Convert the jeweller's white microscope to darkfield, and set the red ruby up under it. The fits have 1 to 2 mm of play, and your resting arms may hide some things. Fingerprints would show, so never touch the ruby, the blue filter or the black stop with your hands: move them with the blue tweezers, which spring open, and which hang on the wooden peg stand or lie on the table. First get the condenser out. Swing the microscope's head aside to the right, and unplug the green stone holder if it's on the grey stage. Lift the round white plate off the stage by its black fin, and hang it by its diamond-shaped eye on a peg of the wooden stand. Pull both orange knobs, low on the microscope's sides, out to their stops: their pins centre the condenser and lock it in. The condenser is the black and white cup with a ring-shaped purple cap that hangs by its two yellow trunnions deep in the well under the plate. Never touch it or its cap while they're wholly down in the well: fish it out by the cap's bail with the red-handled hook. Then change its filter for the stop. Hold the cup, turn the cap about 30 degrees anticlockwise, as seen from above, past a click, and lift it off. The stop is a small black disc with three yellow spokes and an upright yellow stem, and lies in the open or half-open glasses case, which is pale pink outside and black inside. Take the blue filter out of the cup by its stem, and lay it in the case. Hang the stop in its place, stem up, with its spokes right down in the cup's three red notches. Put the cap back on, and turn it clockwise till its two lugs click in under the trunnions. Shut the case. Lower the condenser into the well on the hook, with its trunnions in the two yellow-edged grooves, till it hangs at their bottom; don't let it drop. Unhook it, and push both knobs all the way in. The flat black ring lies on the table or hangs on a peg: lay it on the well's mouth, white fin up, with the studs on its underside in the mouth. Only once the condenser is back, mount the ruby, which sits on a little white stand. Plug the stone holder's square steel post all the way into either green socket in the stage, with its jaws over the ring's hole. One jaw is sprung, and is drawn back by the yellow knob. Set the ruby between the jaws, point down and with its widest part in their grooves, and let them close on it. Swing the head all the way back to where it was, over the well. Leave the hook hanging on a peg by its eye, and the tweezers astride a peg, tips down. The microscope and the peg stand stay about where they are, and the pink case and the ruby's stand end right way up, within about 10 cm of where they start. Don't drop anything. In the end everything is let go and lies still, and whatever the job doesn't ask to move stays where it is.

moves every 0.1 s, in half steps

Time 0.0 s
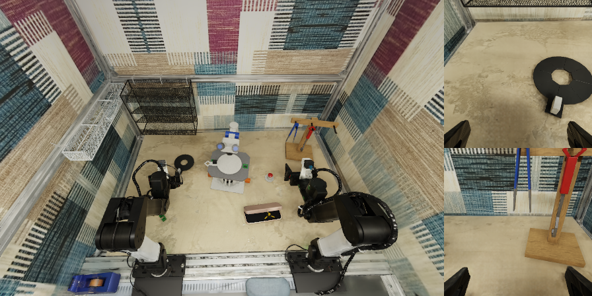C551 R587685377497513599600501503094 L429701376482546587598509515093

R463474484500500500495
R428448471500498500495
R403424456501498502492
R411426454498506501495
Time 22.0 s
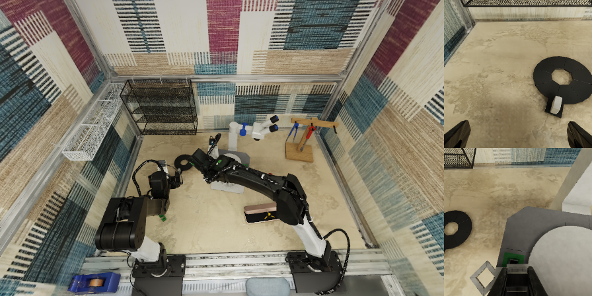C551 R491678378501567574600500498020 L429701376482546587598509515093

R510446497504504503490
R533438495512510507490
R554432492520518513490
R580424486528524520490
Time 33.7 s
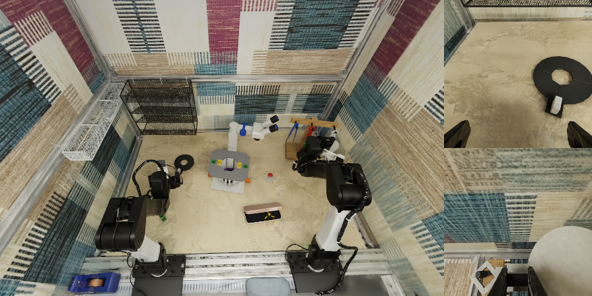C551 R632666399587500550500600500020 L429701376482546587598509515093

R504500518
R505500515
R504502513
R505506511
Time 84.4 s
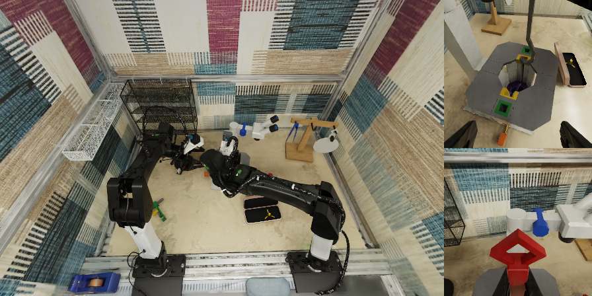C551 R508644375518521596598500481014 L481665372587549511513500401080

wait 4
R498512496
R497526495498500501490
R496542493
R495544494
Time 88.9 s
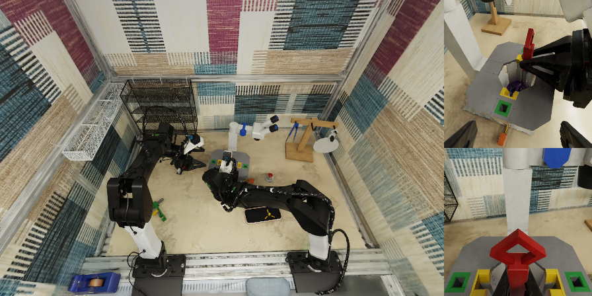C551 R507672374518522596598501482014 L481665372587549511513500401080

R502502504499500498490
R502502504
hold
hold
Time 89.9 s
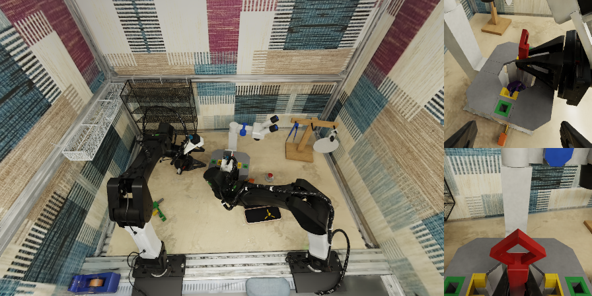C551 R509673376518523596598499481014 L481665372587549511513500401080

R500496513
R497496512
R497496512
R495494513
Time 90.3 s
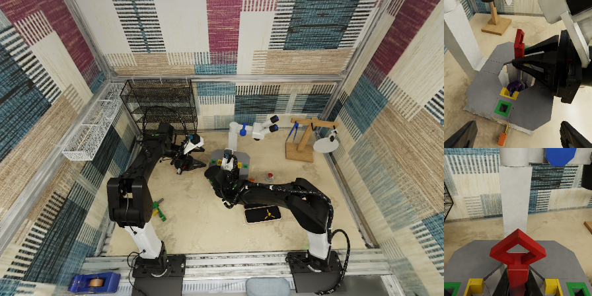C551 R509673378518523596598499481014 L481665372587549511513500401080

R495492513
R495492512
R495492507
R493488504
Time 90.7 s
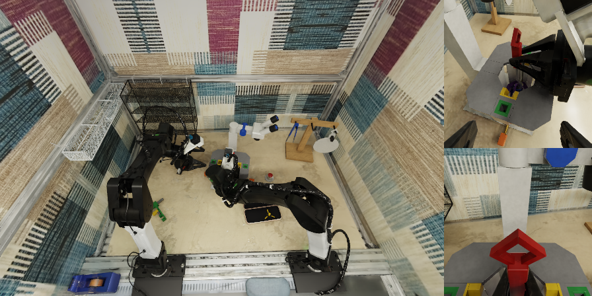C551 R509673379518523596598499481014 L481665372587549511513500401080

R492484502
R494478501
R493474499
R493474499
R493474499
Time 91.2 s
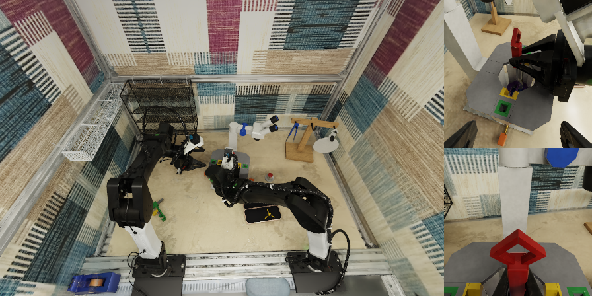C551 R509673379519523596598498481014 L481665372587549511513500401080

R494474501
R494474501
R496478500
R497484499
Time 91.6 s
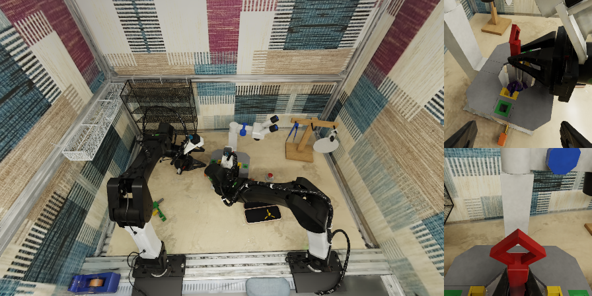C551 R509672379519523596598498481014 L481665372587549511513500401080

R500488500
R502488499
R500490500
R502490499
R502490499
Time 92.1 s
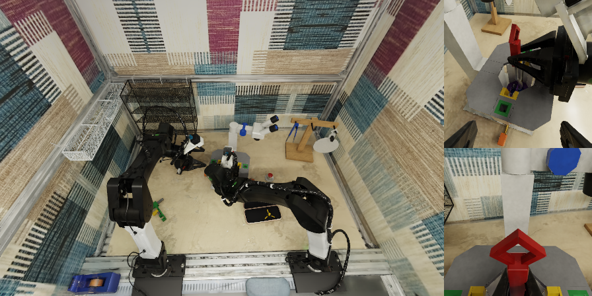C551 R509671379519523596598498481014 L481665372587549511513500401080

R502490499
R500492500
hold
hold
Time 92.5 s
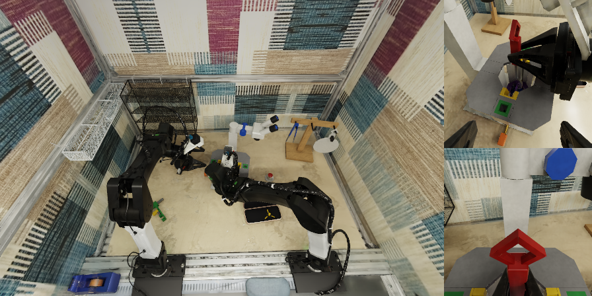C551 R509670379518522596598499481014 L481665372587549511513500401080

hold
R499494498
R498486496
R498470496
R498458496
R498436496
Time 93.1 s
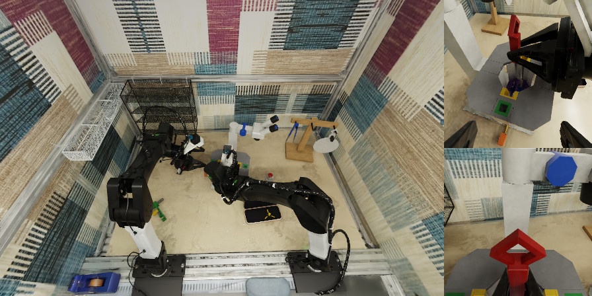C551 R509668379519523595598497481014 L481665372587549511513500401080

R500420496
R501414493
R501414493
R501420493
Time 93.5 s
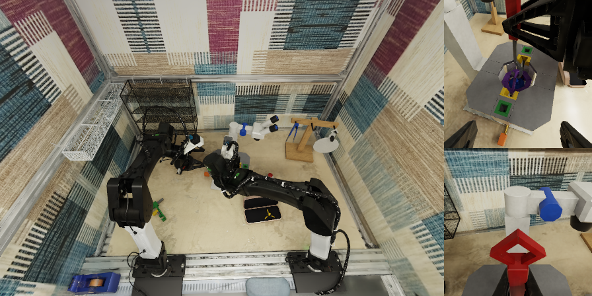C551 R508655380518522596598500481014 L481665372587549511513500401080

R501426493
R503432492
R505432491
R505430491
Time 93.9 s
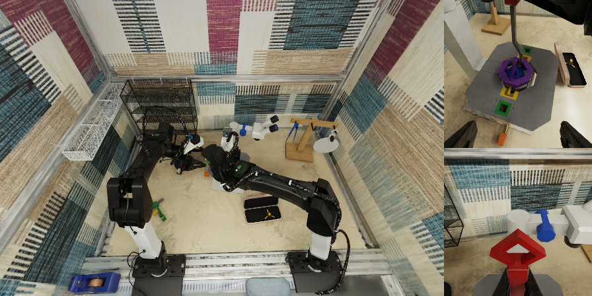C551 R508644380518523596598500482014 L481665372587549511513500401080

R505426491
R505422491
R503424492
R501454493
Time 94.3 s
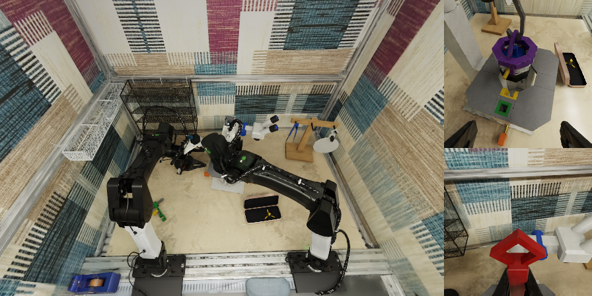C551 R509629379517522596598503482014 L481665372587549511513500401080

R497488495
R494518496496500493490
R492522497496500493490
R491518500
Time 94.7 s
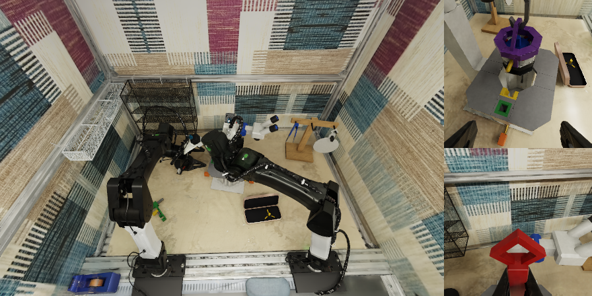C551 R509628378517522596598501482014 L481665372587549511513500401080

R494516501
R495514504
R495514504
R497510504
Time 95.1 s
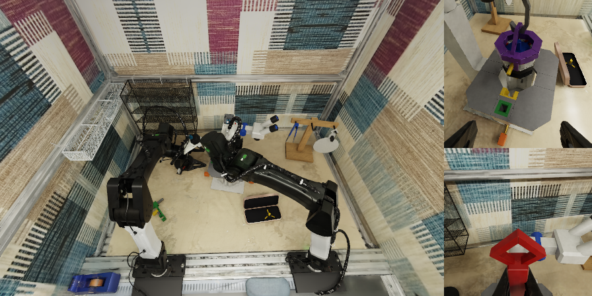C551 R509629379517523596598500482014 L481665372587549511513500401080

R499506503
hold
hold
R503496501
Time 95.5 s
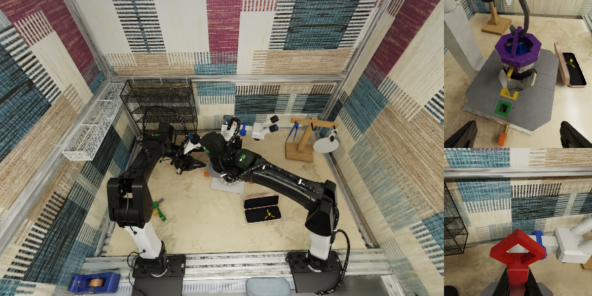C551 R508630379517523596598499482014 L481665372587549511513500401080

R503496501
R503496501
R503498501
hold
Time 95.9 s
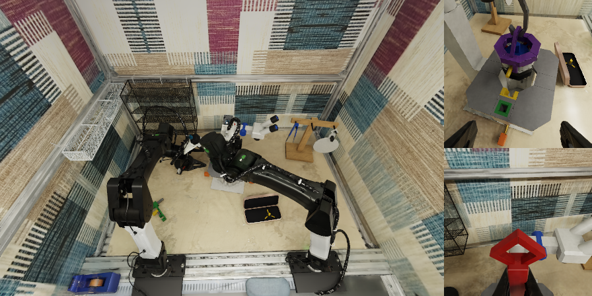C551 R508630379518523596598500482014 L481665372587549511513500401080

hold
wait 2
R502490472500488500490 L501496470504494489500
R503484447498474501490 L505492442506486479500
R504474440496472502490 L506486439506486477500
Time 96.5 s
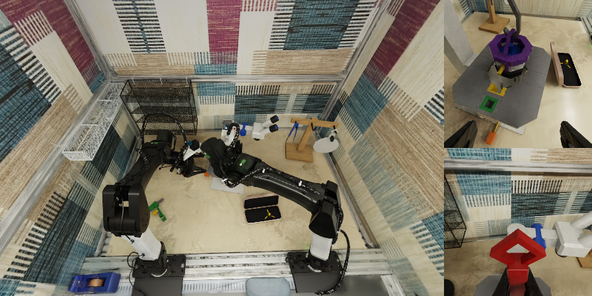C551 R509634375515524596599495486014 L481667364588546514516498401080

R503440429500464509490 L512470447513484472500
R503428428502460513490 L516472455517482467500
R501446433500462509490 L516486455512484470500
R493450439499462507490 L520482455514484469500
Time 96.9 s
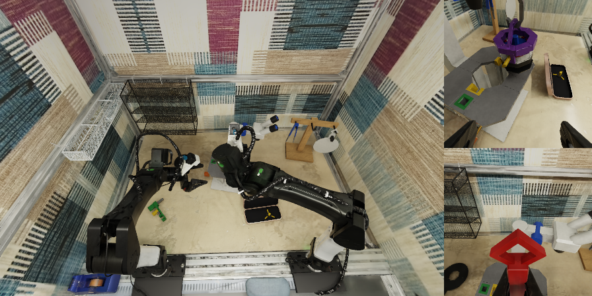C551 R511627365500524597600499500014 L482666352590535525526500403080

R489456445498462505490 L523476456516484468500
R487464451497464504490 L522482454515486471500
R490472443500462504490 L522480454515484471500
R492478437500460504490 L521478456516480470500
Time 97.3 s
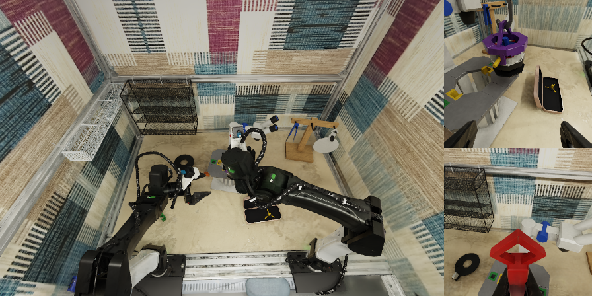C551 R510624358487525596599498514014 L486668340593521530531500405080

R491482449500468504490 L515482475514480478500
R489490445504466507490 L518484487514478478500
R487500442504464507490 L524486499515478480500
R489508441504466507490 L524500495509480482500
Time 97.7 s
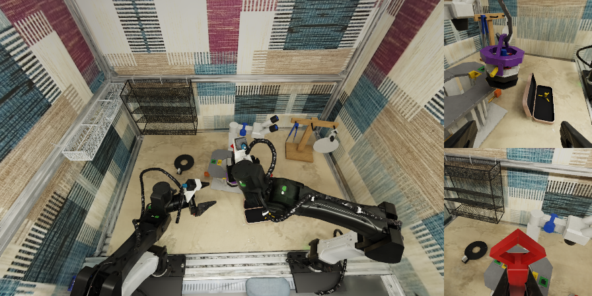C551 R511628350476526593596496526014 L491670332593512534535498406080

R489492450503468510490 L522496505510478484500
R489484459504472513490 L518488514514478484500
R488484461504474513490 L518490514513480485500
R486484467503476512490 L513492518512480488500
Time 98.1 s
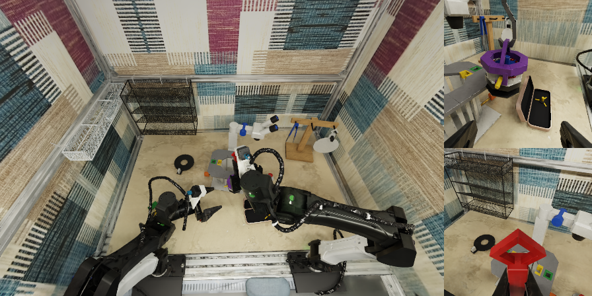C551 R511631344467525591594497535014 L496673330592508537538498407080

R486482471503480510490 L510488520512480488500
R487480473503480510490 L507486519512482488500
R489480472503480510490 L505488515510484488500
R491482473503482510490 L504486513510484488500
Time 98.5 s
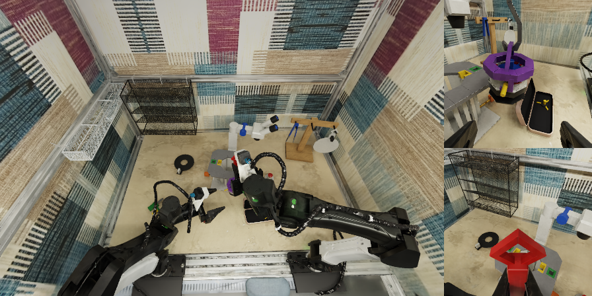C551 R511632342463525590592497539014 L498674329591506541541498409080

R490480474503482510490 L506486513511486490500
R489480477503484510490 L503486514511486490500
R489478483503486510490 L499484516509488491500
R489476487501488511490 L494482516509488491500
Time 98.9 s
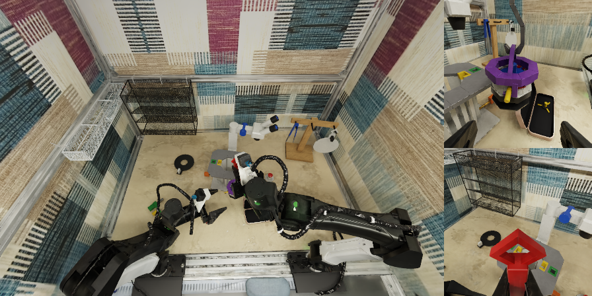C551 R511633340461524589591496541014 L500675329590504542543499409080

R489474487501488511490 L494482514507490492500
R489474487501488511490 L495486512506492495500
R491474486501488511490 L496488511505492496500
R492476488503490510490 L495490509505494496500
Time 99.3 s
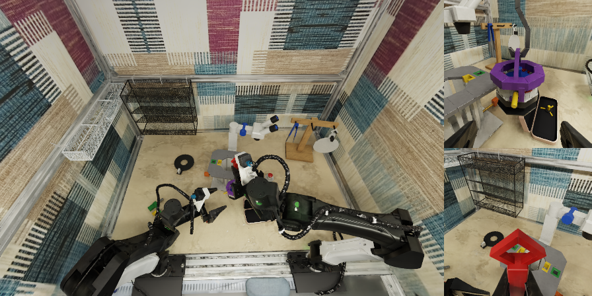C551 R510632339458524588590499543014 L499673330589501545545499411080

R494482492502492508490 L496492506505496496500
R496490497 L497494504
L499494503
L500494500
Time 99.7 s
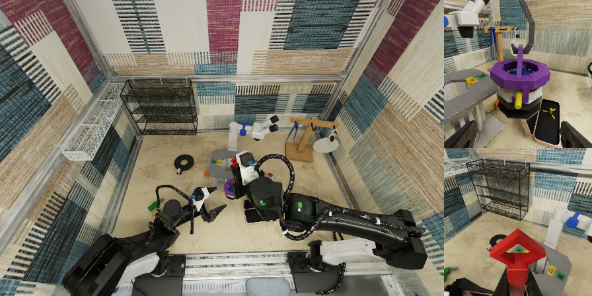C551 R509630338455522587589501546014 L499673331589499546546500411080

hold
R501504502
R501502502
hold
R501502502
R501504502
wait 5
L514500506
L529500515
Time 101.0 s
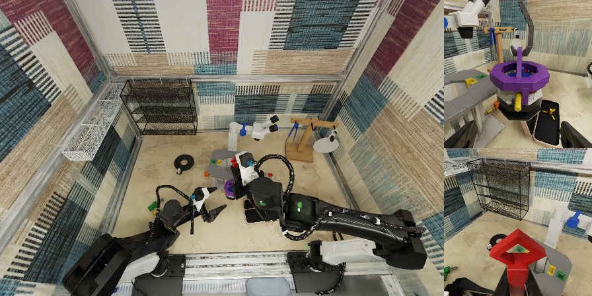C551 R509630338455522586589501546014 L500674331589500545545499411080

L542498522500502500492
L544482530505500497492
L533468526510498493500
L528466522510498493500
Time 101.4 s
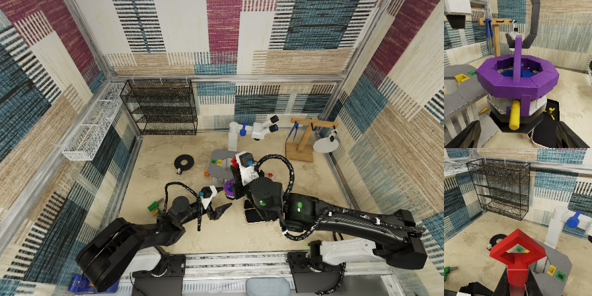C551 R509630338455522587589501546014 L505676333589503545545498411073

L525472519508498494500
L525474519508500494500
L525476519506500495500
L522478518506500495500
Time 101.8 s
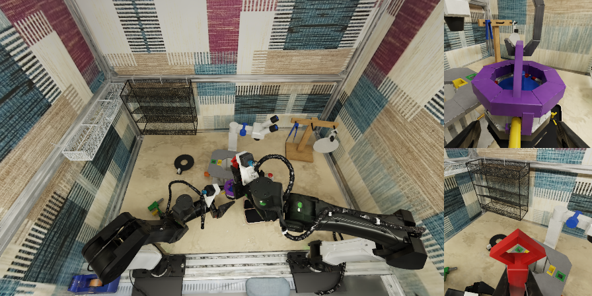C551 R509630338455522587589501546014 L508675335589503545545498411073

L520476515506500495500
L520478515506498495500
L520480515506500495500
L519480515506500495500
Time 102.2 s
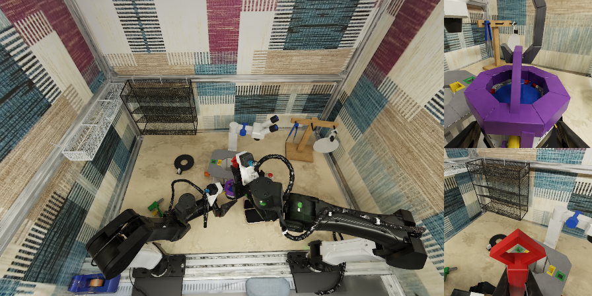C551 R509630338455522587589501546014 L510675336589503545545498411073

L513480514506500495500
L511478508506500495500
L510478506506500495477
L510478506506500495477
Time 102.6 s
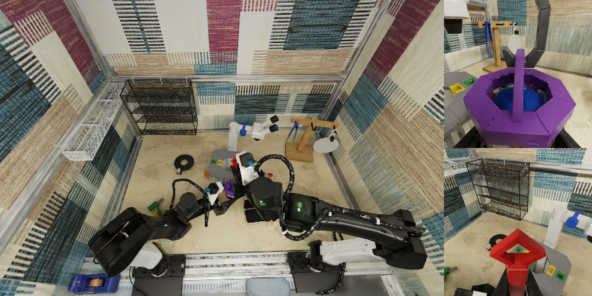C551 R509630338455522587589501546014 L511674337589502545545499411059

L508482507507500496488
L504486505505500497494
L502488504505500497494
L501488502504500498494
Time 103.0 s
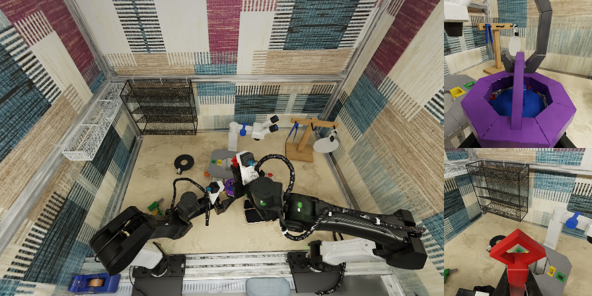C551 R509629339455521587589502545014 L512674337589501545545499411056

R500504500 L500490500504500498504
R500504500 L500492500
R500504500 L500494500
R499504498 L500494500
R499504498 L500494500
R499504498 L500494500
R500504500 L500494500
L500496500
L500496500
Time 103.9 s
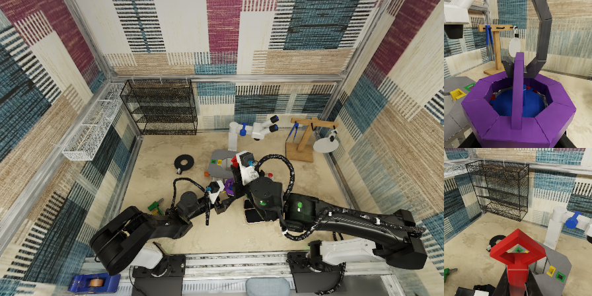C551 R509630339455521587589501545014 L512673338589501545545499411056

L499496498
hold
hold
hold
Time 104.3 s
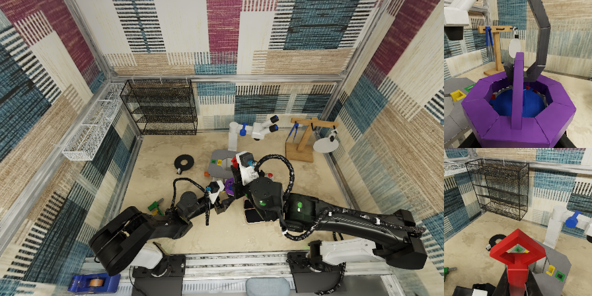C551 R509630339455522587589501546014 L512672337589500545545500411056

R500504500
R501508502
R501514502
R501518502
